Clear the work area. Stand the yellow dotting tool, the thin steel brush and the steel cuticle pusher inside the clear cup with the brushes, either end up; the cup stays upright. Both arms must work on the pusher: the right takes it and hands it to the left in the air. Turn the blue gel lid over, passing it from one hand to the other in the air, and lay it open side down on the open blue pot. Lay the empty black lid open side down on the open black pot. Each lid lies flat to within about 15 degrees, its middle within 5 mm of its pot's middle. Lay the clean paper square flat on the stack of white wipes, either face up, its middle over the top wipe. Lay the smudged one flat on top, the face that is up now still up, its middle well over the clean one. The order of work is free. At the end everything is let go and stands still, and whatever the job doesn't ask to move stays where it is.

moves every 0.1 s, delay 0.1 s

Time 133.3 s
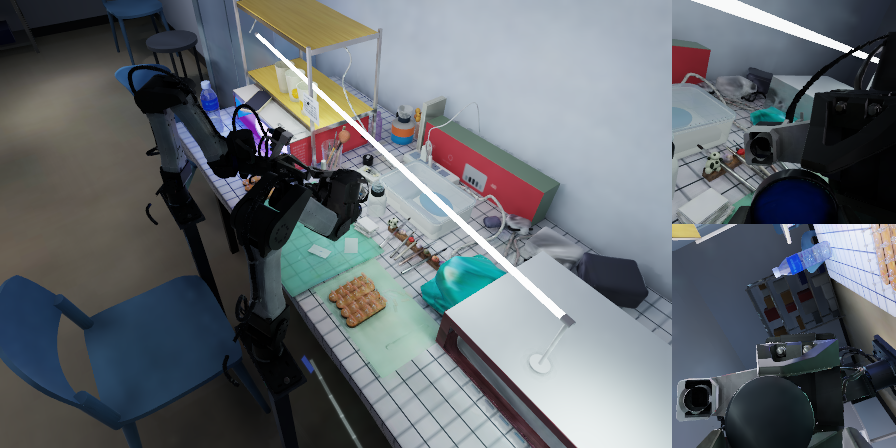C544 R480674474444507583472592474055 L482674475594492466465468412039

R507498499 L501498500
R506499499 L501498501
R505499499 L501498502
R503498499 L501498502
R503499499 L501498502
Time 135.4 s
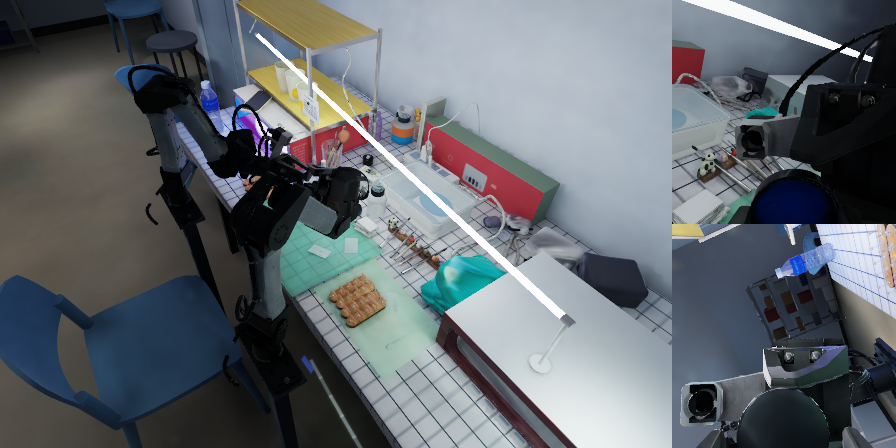C544 R481674475445506583473593475055 L482674475593492465464468412039

R499500500501499500479
R499500500500500500488
R500500500501500500495
R500500500501500500495
R500500500501500500495
R499500500500500500505
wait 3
L500501500500500500517
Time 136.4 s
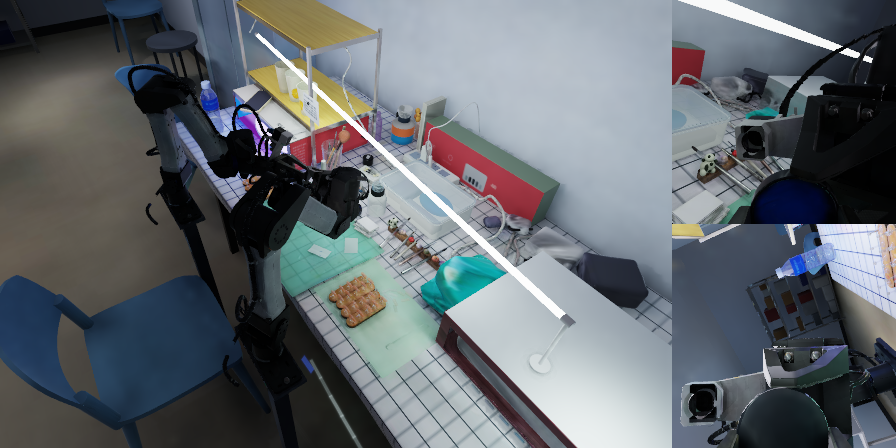C544 R481673475445506583473593475039 L482674475593491465464468412039

L500501500500500500517
L500500500500500500511
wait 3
L486502505
L472503510
L464505512
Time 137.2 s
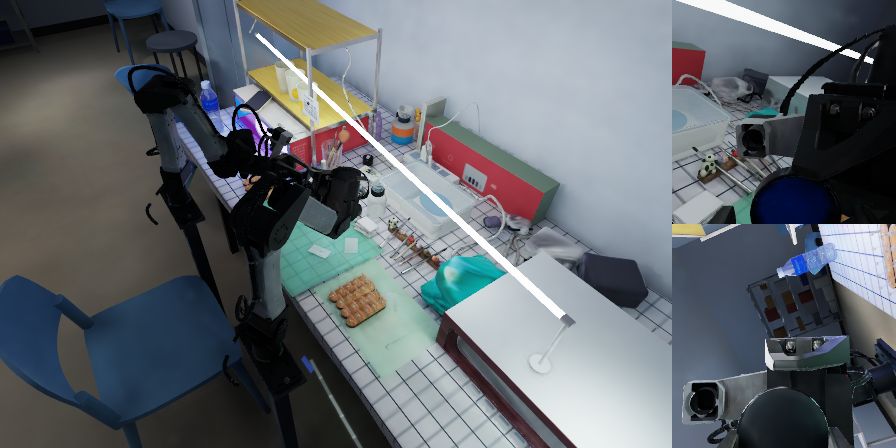C544 R481673475445506583473593476039 L481674475593492465464468412055

L463502514501501500500
L467502514502502501500
R504507498498498493500 L473508514506505506500
R508513496497497486500 L479518514510508513500
R512516495496495479500 L486529513514510519500
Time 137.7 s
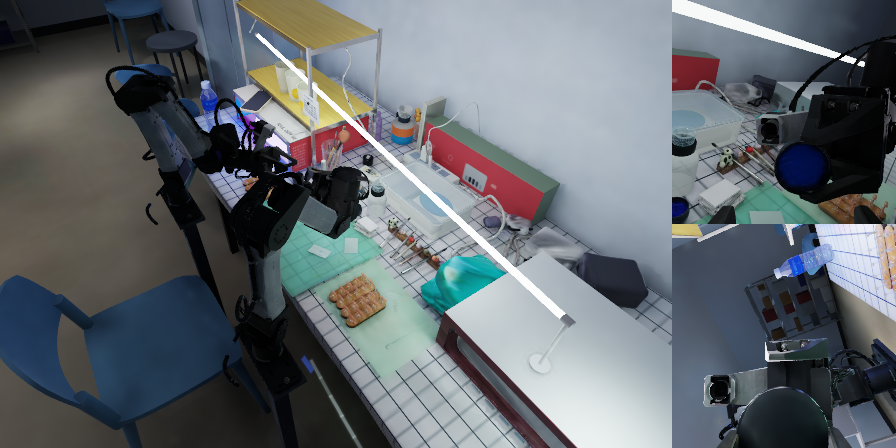C544 R481675475445508583475593474039 L470671483594490468466470411055

R514516493496494475500 L489539510515512525500
R512520491495493474500 L493540507516514526500
R509525488493492475500 L493537506516515526500
R508529487492492475500 L491536505515515526500
R509532487491493475500 L489536505514515526500
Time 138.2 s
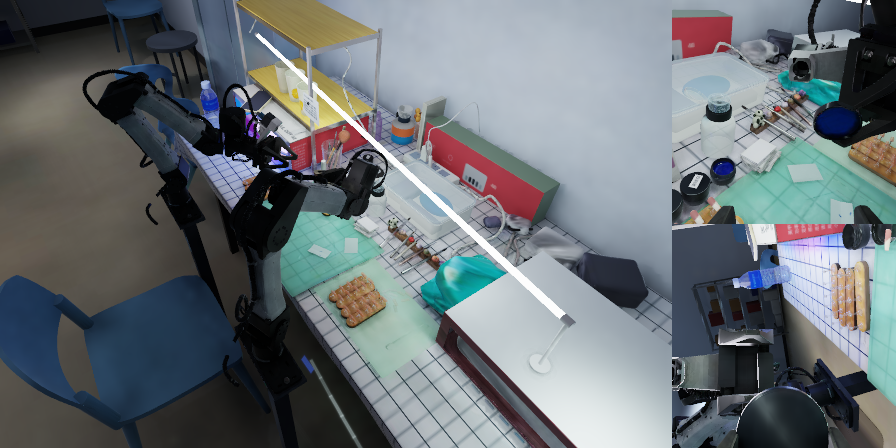C544 R487677474447527580507596472039 L470676492592514464467480408055

R511535488491493476500 L488534505514515525500
R512537490490493476500 L487535506514514525500
R514536492490493476500 L487538507513514527500
R514534494490493476500 L485540507512513528500
R514532497491493476500 L484537508511513527500
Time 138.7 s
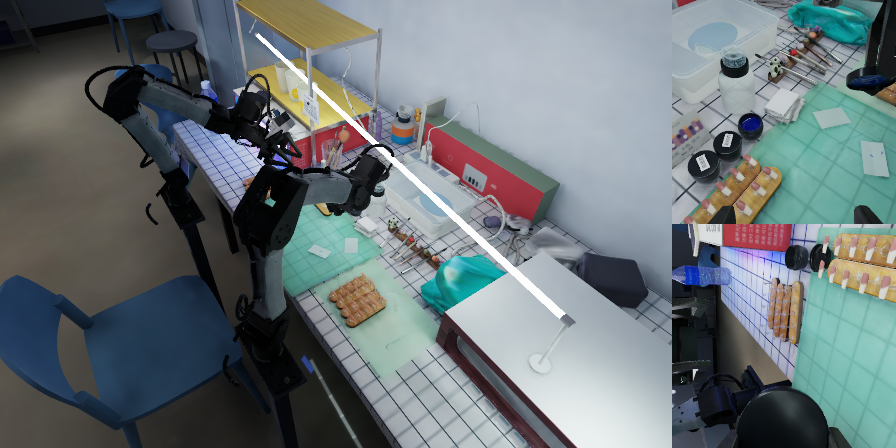C544 R492685472455549575539586467039 L472681499583542462463491408055

R514532499491493476500 L482535508511513526500
R514532501491493476500 L482534510511512526500
R512531504491492476500 L482533512512511526500
R512530507491492475500 L481533513513510526500
R513530509491492475500 L481532514513509526500
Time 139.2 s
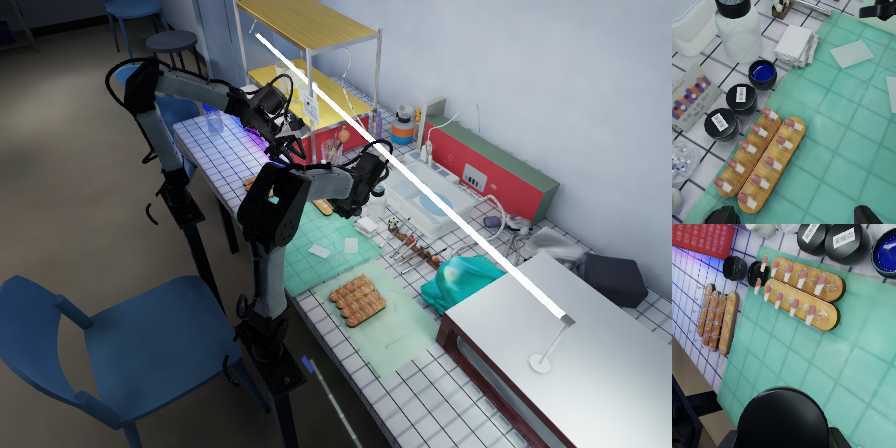C544 R498693472470567568565566464039 L474688505566566464454497411055

R514529512491492475500 L480531515512509526500
R515529515492492475500 L480531516512509527500
R516528518493493474500 L479531518512508527500
R517527520494493473500 L478531518512508527500
R519525523494493473500 L478532519512508527500
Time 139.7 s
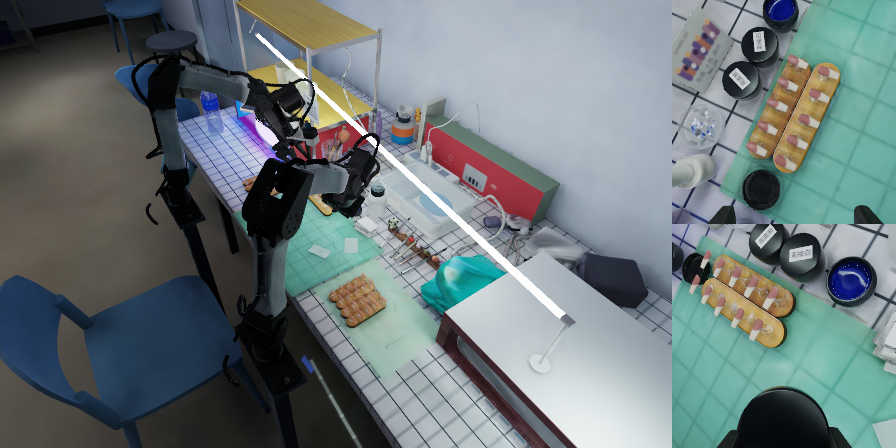C544 R502702475487580559585540465039 L476695513548584474448504415055

R520523524495493473500 L479532519511508527500
R518517520497495479500 L478527513507507523500
R515514516498496483500 L477525508503505519500
R512511514498497487500 L478522505500504515500
R510511514498497489500 L482521505499503513500
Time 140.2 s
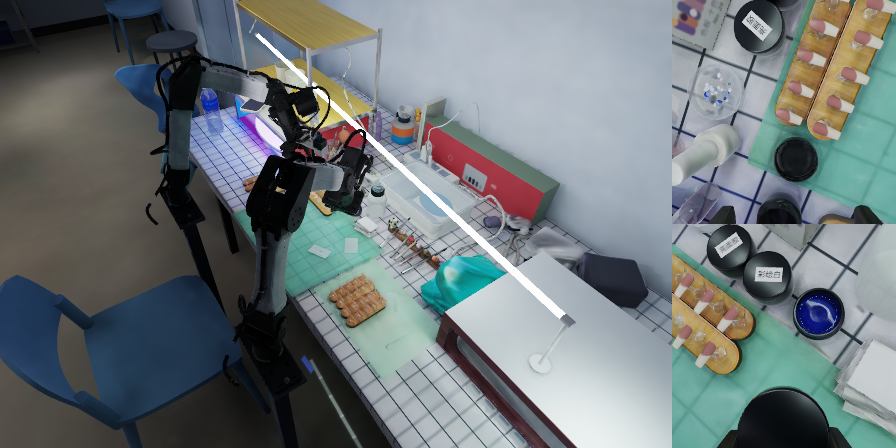C544 R506708479505584555594515469039 L477703521532594485442507419055

R507511514499497491500 L484520505498502512500
R506511513499497492500 L484518503497502511500
R505510512499497493500 L484516502497502510500
R504511512499497494500 L485515501497502510500
R503511512499497494500 L486515501497501510500
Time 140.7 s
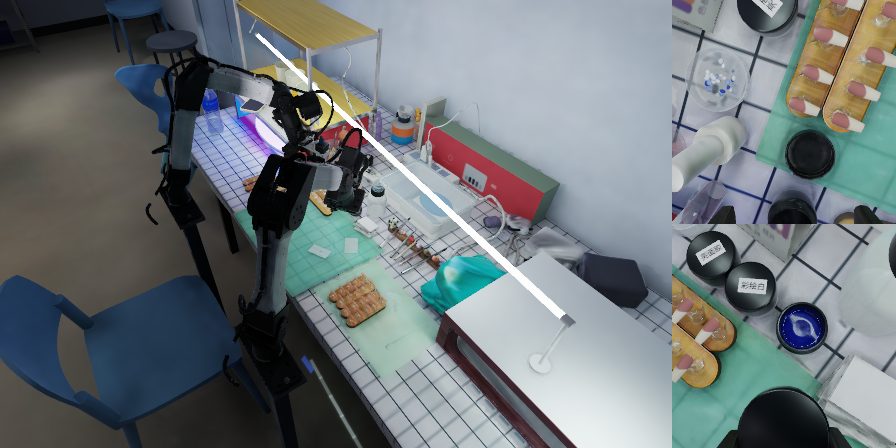C544 R508709481512584553595506470039 L478707525528595487441507420055

R503511512499497494500 L486515501497501509500
R502510511499497496500 L484513499496501509500
R501509510499498497500 L484511498496501508500
R501509510 L484510496496501508500
R501508510 L485510495496501508500
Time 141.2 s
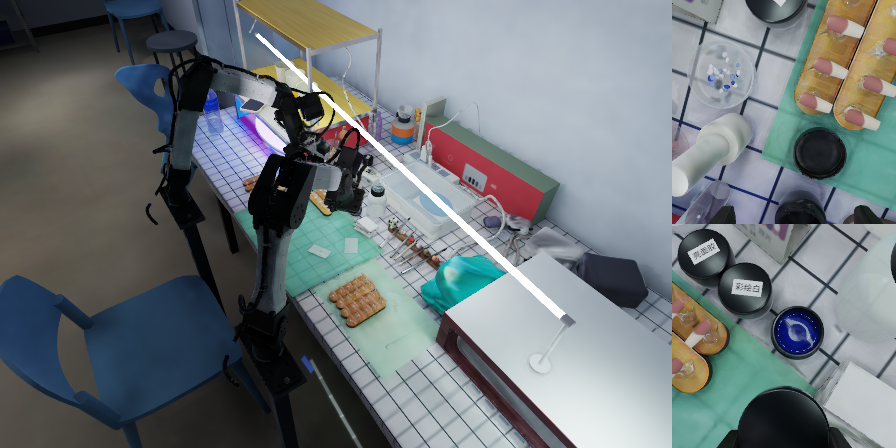C544 R509710482514584553596502471039 L478708526527595488441507420055

R501508510 L484510495496501508500
R500507507 L484510495496501508500
R500503504 L485509495496501508500
R500500503 L486506495496501507500
R500499502 L489503495497501505500
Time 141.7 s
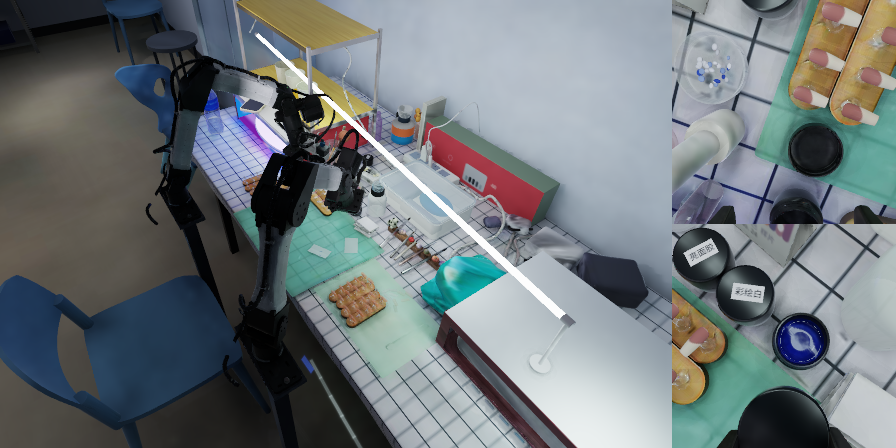C544 R509712484515584552596501472039 L477710526524596487440504420055

L494500496498501503500
L498499497
L500498497
L501499498
L501499498
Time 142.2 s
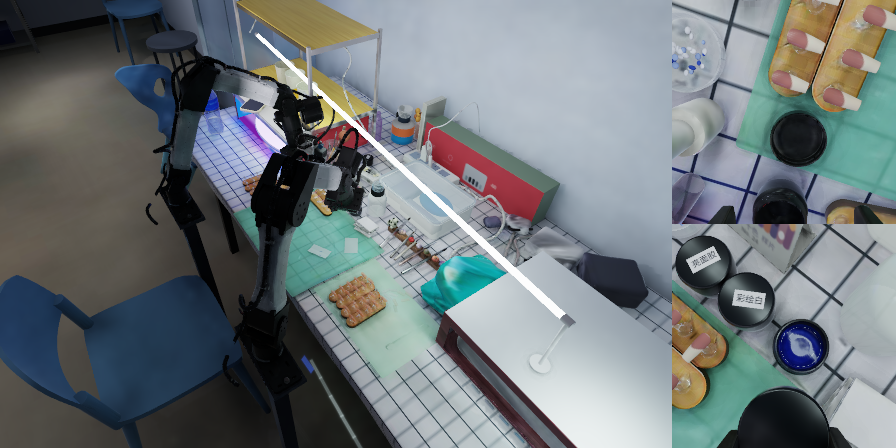C544 R509712484515583553596500472039 L474711525519597486440500420055

L502499498
L502499498
L501500499
L501500499
hold
hold
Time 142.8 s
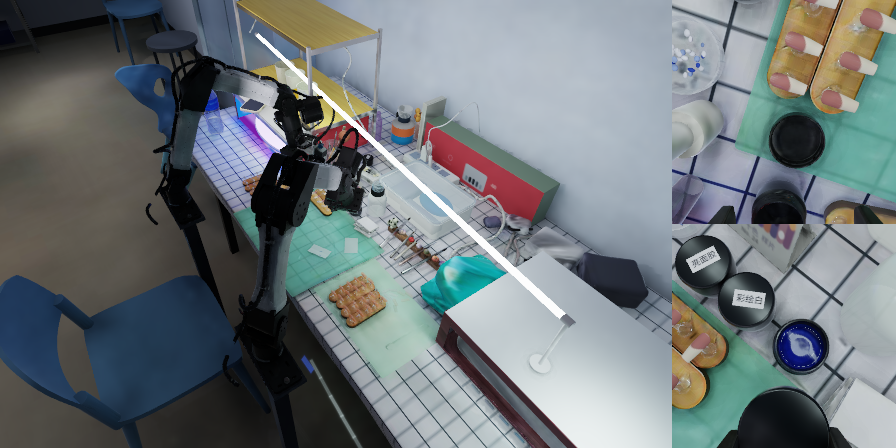C544 R509712484515583553596500472039 L474711525520597485439500420055

R506504509 L502506498500494499500
R513507520 L502512497500488499500
R512506518 L502512497500489499500
R511505514 L501515498500485500500
R510505511 L505515497501483498500
R511506511 L505520496502482499500
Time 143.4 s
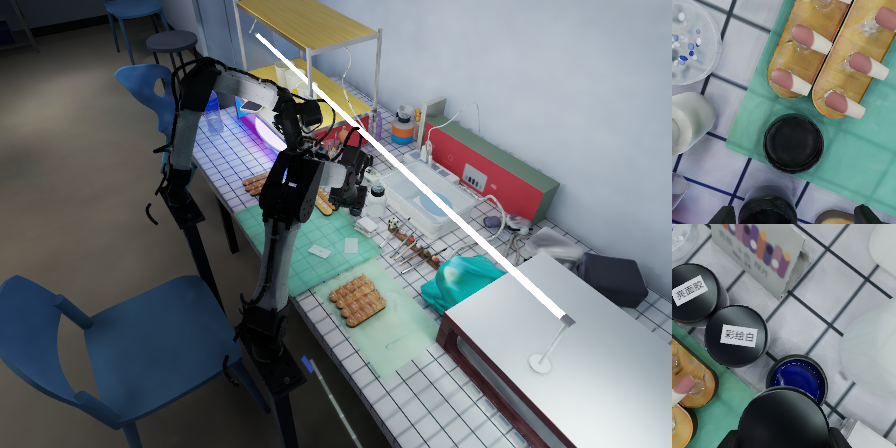C544 R512714491515583554596500473039 L474714525520597485448497415055

R508508505 L505521496503484499500
R505508499 L507516499504486498500
R504507498 L507516502504489498500
R504505498 L505516504504492499500
R504506497 L504517504504494499500
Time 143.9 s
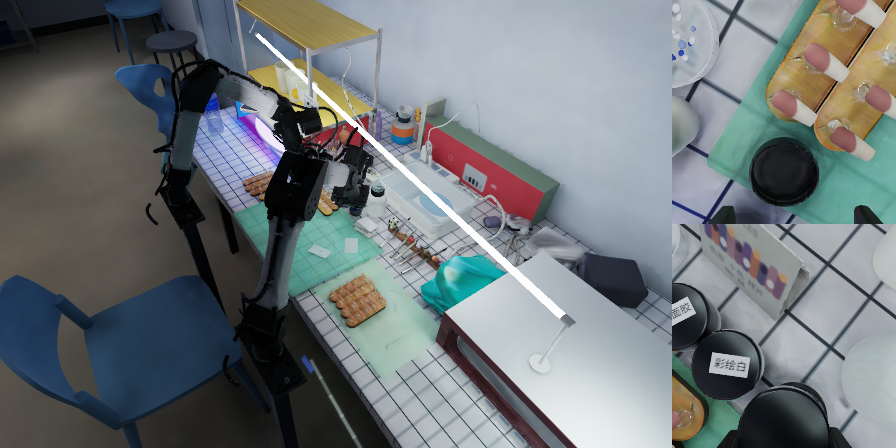C544 R514717494515583553596500473039 L475718522523596486460496408055

R504505498 L502516503504496500500
R504506498 L501516502504497500500
R504506498 L502516502504497500500
R504506498 L501516502504497501500
R504505498 L500515502504497501500
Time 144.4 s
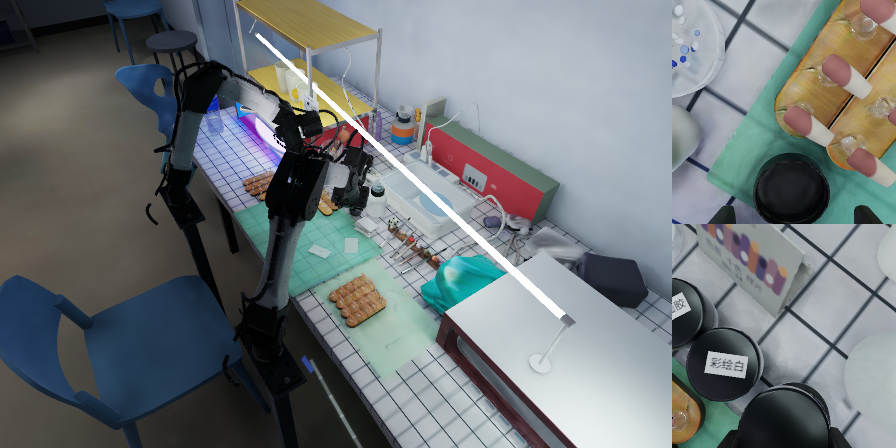C544 R514718494515584553596500473039 L476721522524596487462496407055

R503505497 L500512502504498501500
R503505496 L500509502505498500500
R503504496 L499508502505498500500
R503505496 L499508502504498500500
R503505496 L498508502504498501500
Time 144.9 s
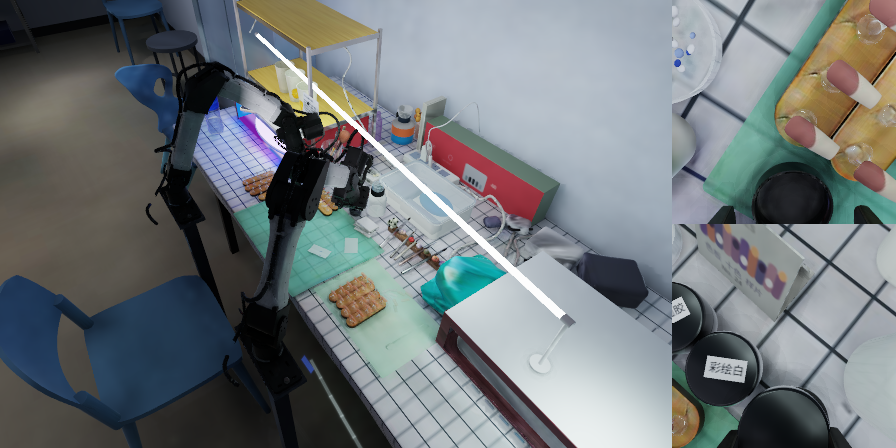C544 R514718495515583553596500473039 L477723522523596487463497407055

R502505496 L499506502504498501500
R501505496 L501503502503498500500
R501504496 L500503502
R501503497 L499502502
R500502498
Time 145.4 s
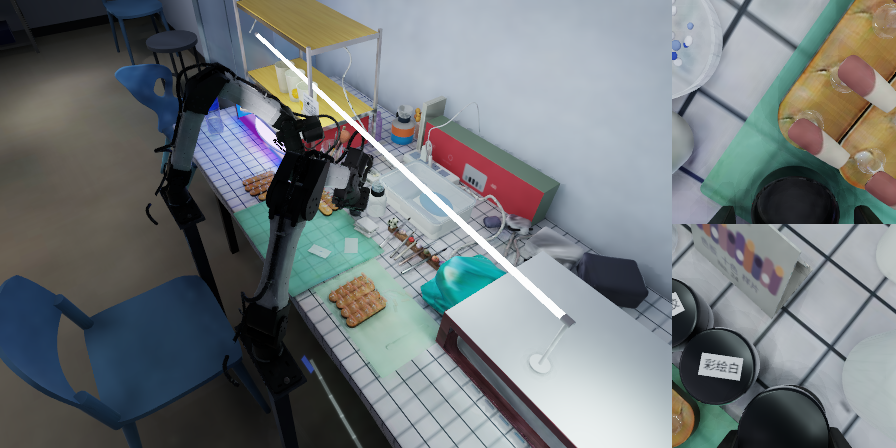C544 R514719494515583553596500473039 L476725523523597491464500407055

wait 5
R501499500
R501498500
R501498500
hold
R501498501
hold
hold
hold
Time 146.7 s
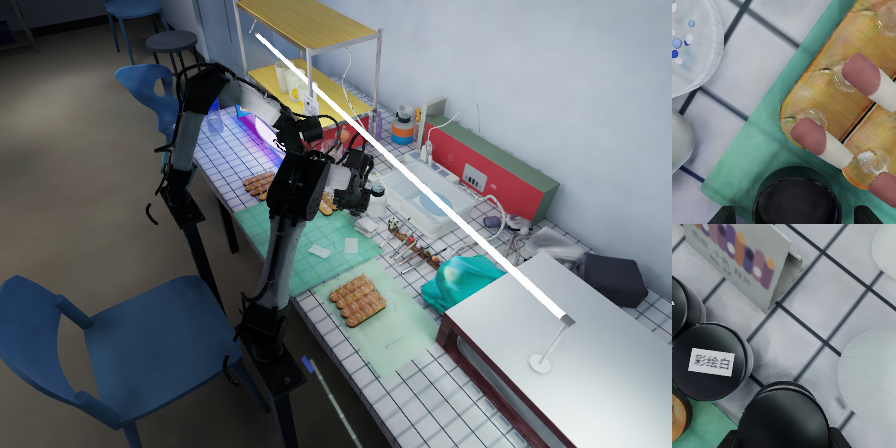C544 R515720493515584552596500473039 L476725523523597491465500407055

R499498501
R499498501
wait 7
R500499501500500500514 L500500499499500500478
L500500499499500500478
R500500500500500500496 L500500499500500500488
R499501499500500500490 L501500499500501500495
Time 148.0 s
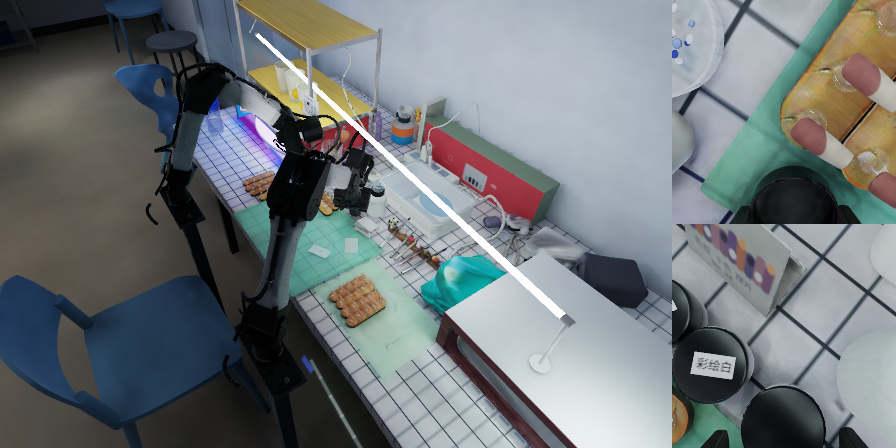C544 R515719494515583553596500473049 L476725523523597491465500407038

R499501499500500500495 L501500499500501500495
L500500500500500500495
L501499500500500500506
hold
R499501499500500500509
R500501499500500500509
R500501499500500500505
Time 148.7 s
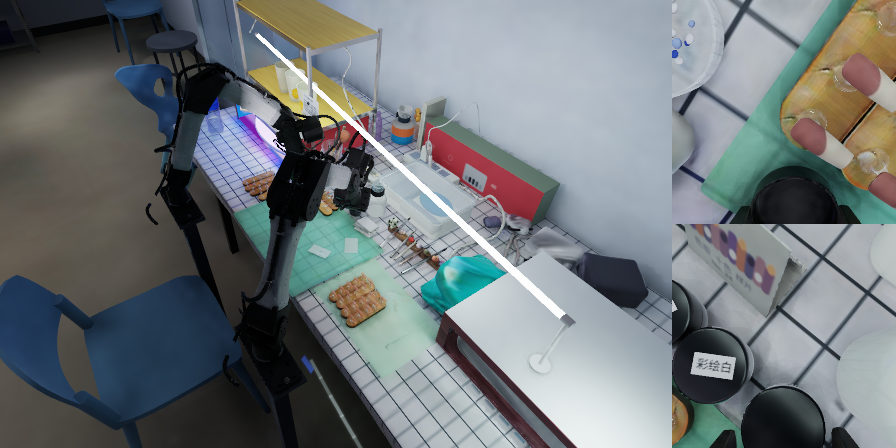C544 R515719494515583553596500473047 L476725523523597491465500407038

hold
hold
hold
hold
hold
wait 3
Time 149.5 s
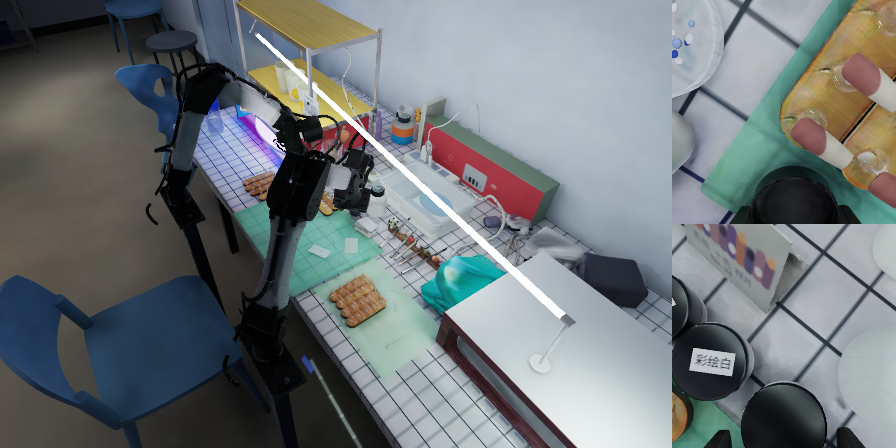C544 R515720493515584552596500473050 L477725523523597491465500407038

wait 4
R496482489501500502500 L495482499
R491465476502500504500 L489464498
R485455467504502511500 L489453492498499494500
R483446466508503517500 L491444485497498488500
R480453469509504522500 L496445477495498481500
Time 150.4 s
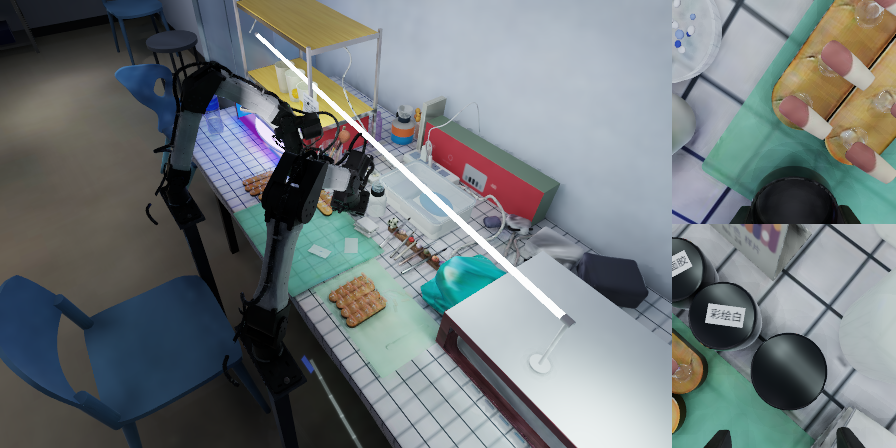C544 R513714487510584553596506473050 L475719522524597491465500406038

R475467468508504527500 L494457471492497481500
R470477468506504529506 L497468467491497480500
R468477469506503530506 L505470466491496477500
R470473473507503530500 L510467468491496473500
R472469476509504530500 L514463469491495471500
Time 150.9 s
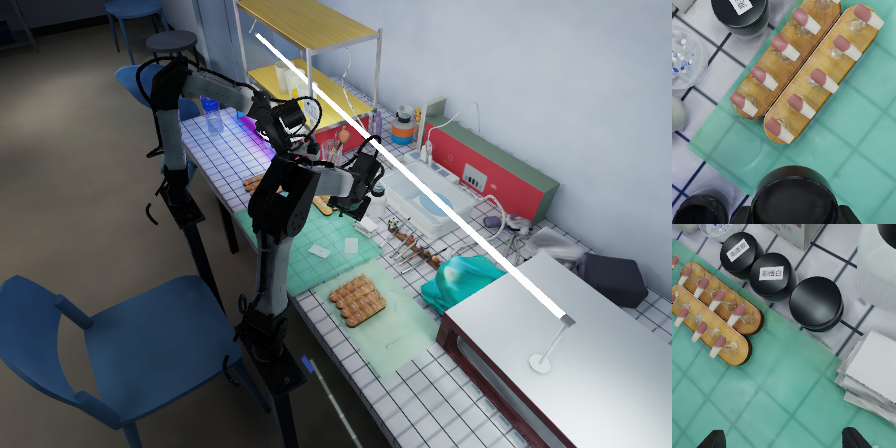C544 R507704475490578562589535470055 L471706512542590485468499405038

R472469479509504531500 L516462470491495470500
R471470480508503531500 L517461470491495470500
R472469484508503531500 L517462470491495469500
R473469485508503531500 L517460471491495469500
R474469486508503531500 L517459472491495468500
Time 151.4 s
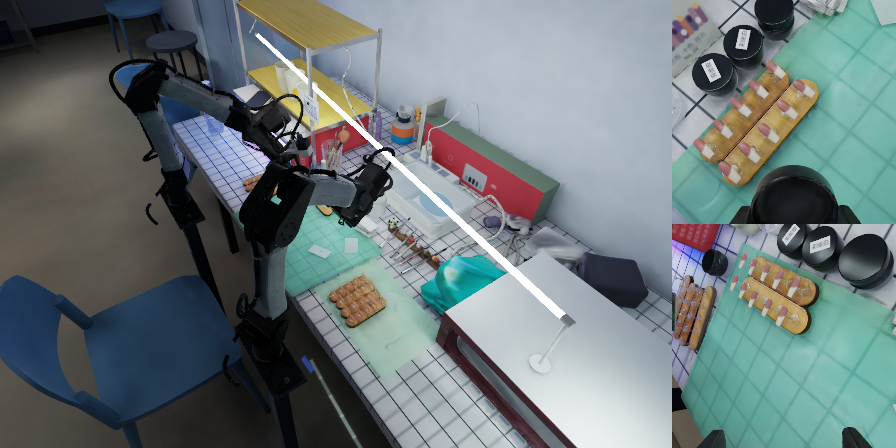C544 R500697468471565570570564470055 L473700501564574480472498404038

R476468488509503531500 L518456473491494467500
R478467491510503531500 L517455474491493467500
R480465494511503530500 L516453477491492467500
R482463496512503529500 L516450479491491466500
R484461498512502528500 L515448481491490465500
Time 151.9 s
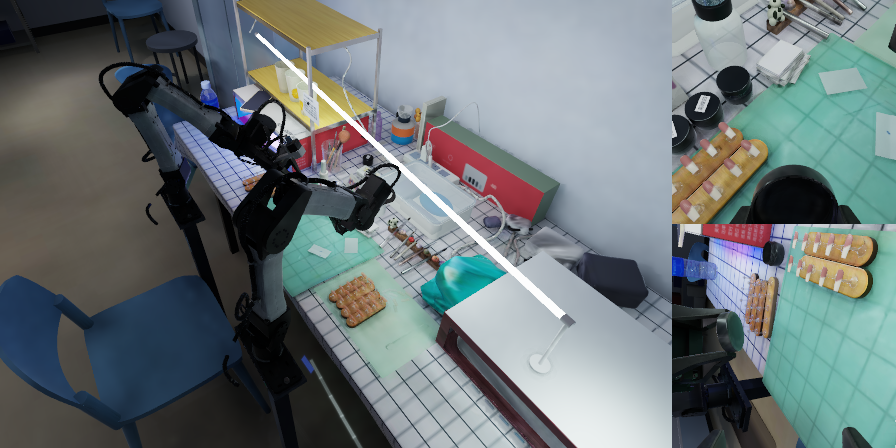C544 R494691463455545577541587472055 L476694488580554474472494404038

R485460499513502528500 L514446481491490464500
R486460500513502527500 L512446483490489464500
R487460499513502527500 L511448484489489465500
R489457500513502526500 L509452485489489466500
R491455500514502525500 L507452485488489467500
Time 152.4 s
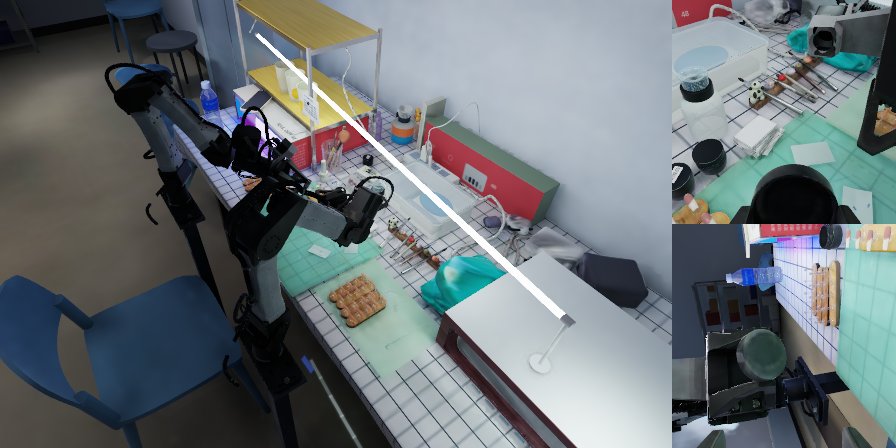C544 R488685462449520584505598480055 L479686476593526474474495404038

R491452500514502524500 L505449486487489466500
R493460501512501517500 L501453496489490472500
R495471501508500512500 L498459506491490478500
R495478500505499507500 L496463512492491484500
R496484501504499503500 L494472511493493488500
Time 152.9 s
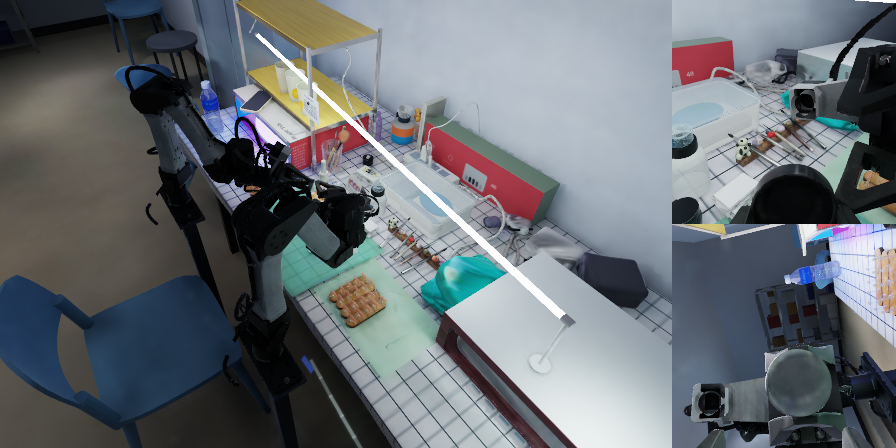C544 R487676461451499587482598491055 L483679469597503477477494403038

R496491502 L494479508495495491500
R497496502 L493481507495496491500
R497499502 L494483506496497492500
R498501502 L495485504496498494500
R498501502 L497486502497499495500
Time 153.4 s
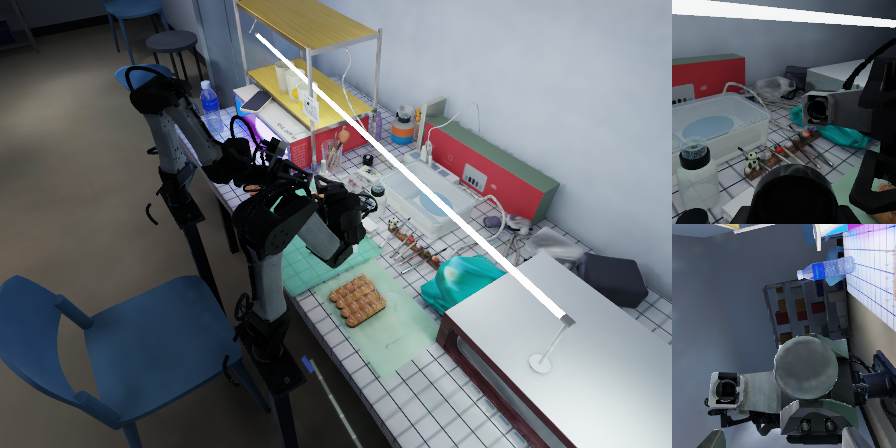C544 R486672461450496587481598494055 L482676471598496482481492402038

L498489501498500496500
L498492500
L499496500
hold
hold
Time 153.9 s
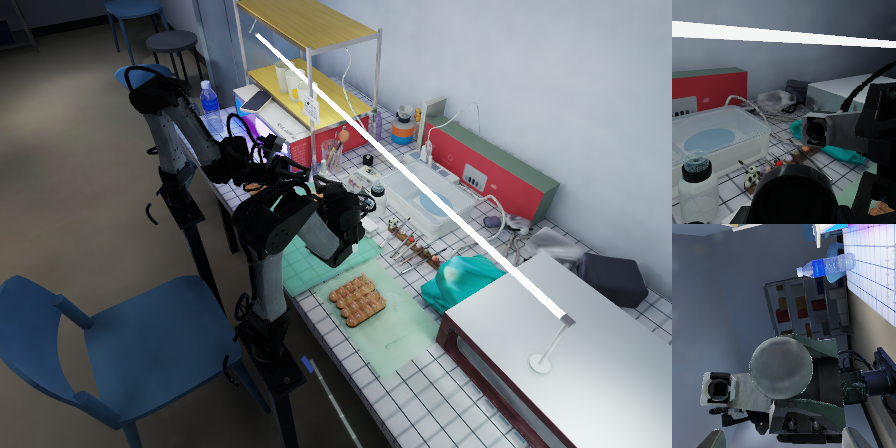C544 R486672462449496586480598493055 L481672471598491483482491402038

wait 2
R499500509
R496499516
R497498519
R501495520
R505493519501504498500
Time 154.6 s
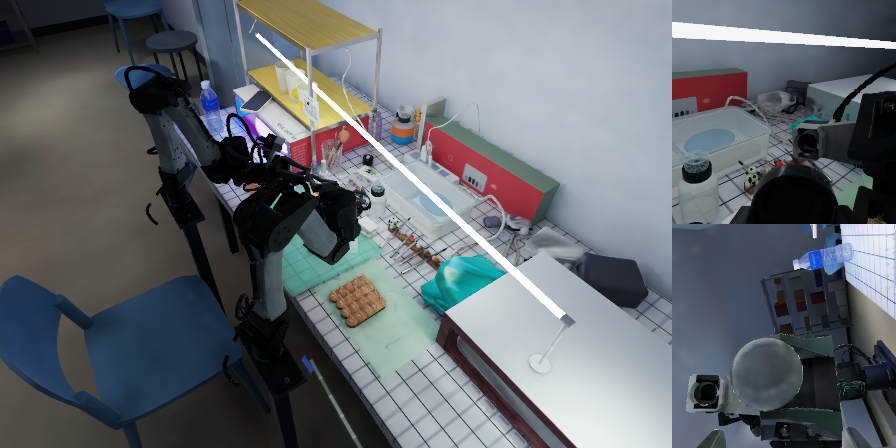C544 R482673464447496584479597491055 L481672471598491483482490402038

R505494517501504498500
R504495515501504499500
R504496514501504499500
R504496514501504499500
R504495515501504498500
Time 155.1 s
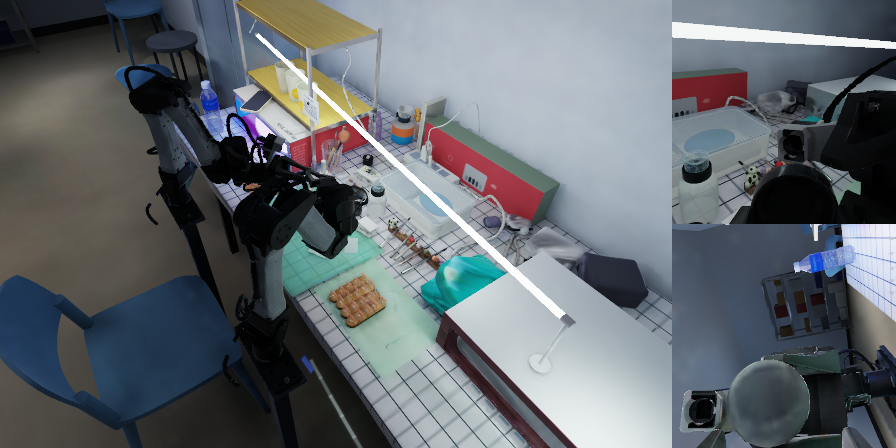C544 R481673468447497585479597491055 L481672471598491483482490402038

R505494514502503498500
R506495511501503498500
R507495508501503499500
R507494506502503498500
R506493506502503498500
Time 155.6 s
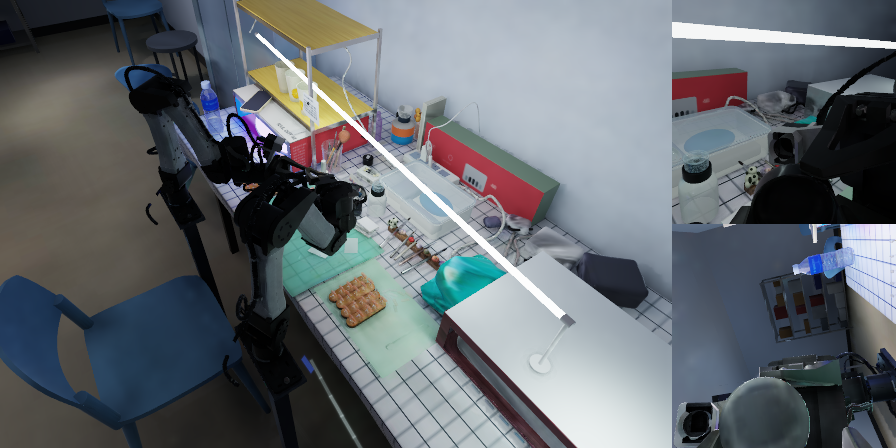C544 R480673470447497585479597490055 L481672471598491483482490402038

R506494506502503498500
R505495505502503499500
R503497503
R502498502
hold
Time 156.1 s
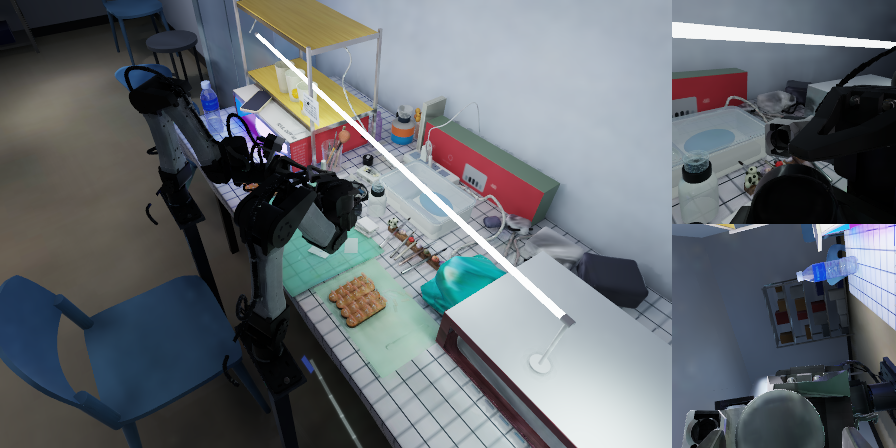C544 R482672472450496586480598492055 L481672471598491483482490402038

hold
R499500500500499500478
R499500499500499500478
R499499499500499500488
R499499499500499499495
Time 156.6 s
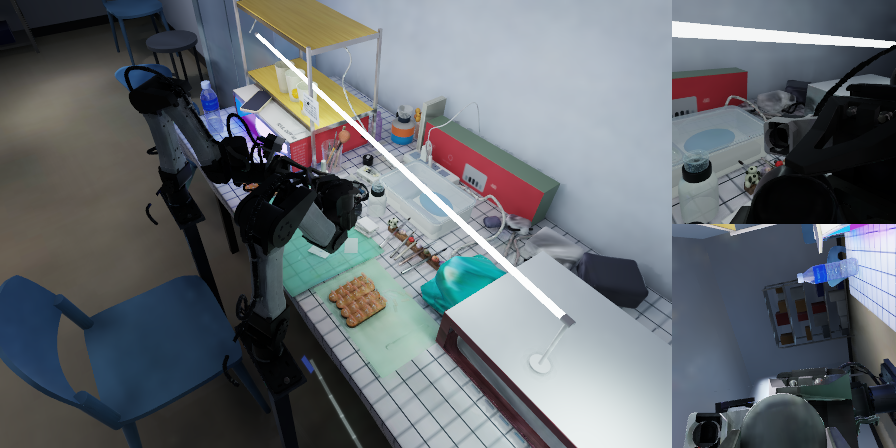C544 R482672472450496587480598493038 L481672471598491483482490402038

R499499499500499499495
R499499499500499499495
R499499499500499500505
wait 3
L500500500500500501518
L500500500500500501518
L500499500500500500512
L500497500
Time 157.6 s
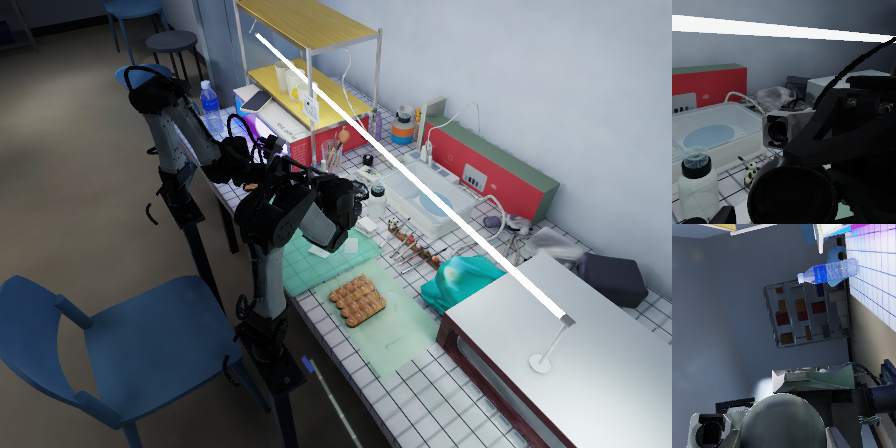C544 R482672472450496587480598493038 L481673471598493482482491402055

L500496500
L500496501
L485498504
L471499506
L471499506
L470496506499499498500
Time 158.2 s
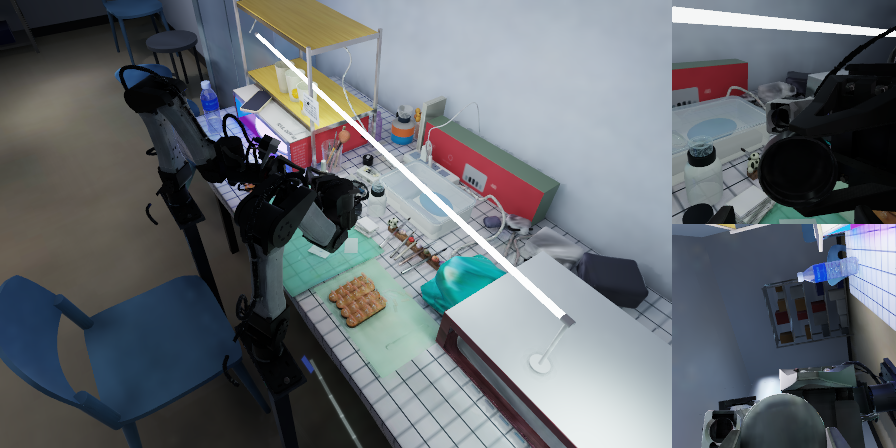C544 R482672472450496586480598493038 L476674473598494482481491402055

L469498508499498500500
R498504507499501492500 L465502517500495505500
R495508513497501485500 L466505524500492511500
R492509519497500478500 L471512530501489517500
R492508522497501474500 L475525531501488523500
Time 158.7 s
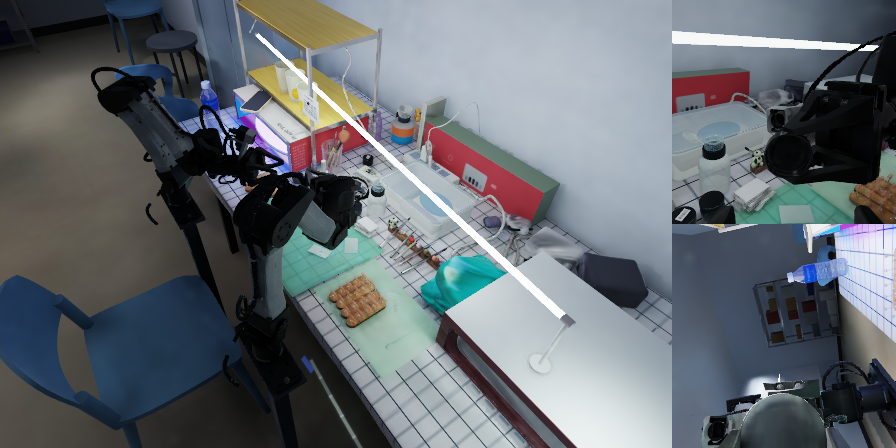C544 R480674474448501585486599490038 L462668477598491483482489402055

R494513523496502472500 L479538532502488529500
R495519522495503472500 L481544533503487531500
R496520521494503471500 L482538534503487530500
R496520521495503471500 L481527535502487528500
R497519521495503470500 L480520535501487526500
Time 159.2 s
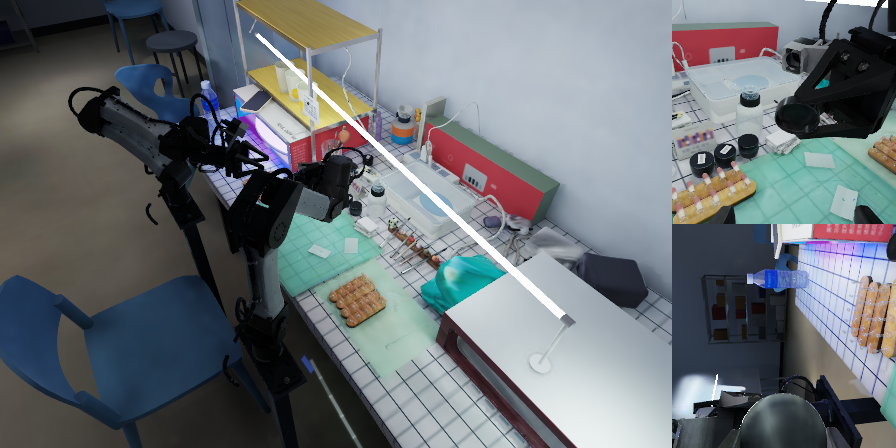C544 R476676483450520584517598488038 L452673486599514492493487401055

R497521521494503470500 L478518535501487525500
R498523522494503470500 L476518533501488525500
R500525522493503471500 L474517531501489524500
R501529523492503471500 L473515529500490523500
R501530523492504471500 L473513527499492522500
